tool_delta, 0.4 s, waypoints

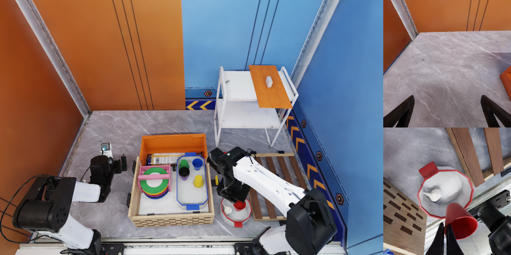R 153 764 298, 16 98 -10, 84 -19 -50, 4. L -375 810 521, -16 41 90, 99 9 14, 97. Camera 891, -1 76 65, 100 1 0

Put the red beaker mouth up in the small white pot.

R497497532503502500496 L500500500
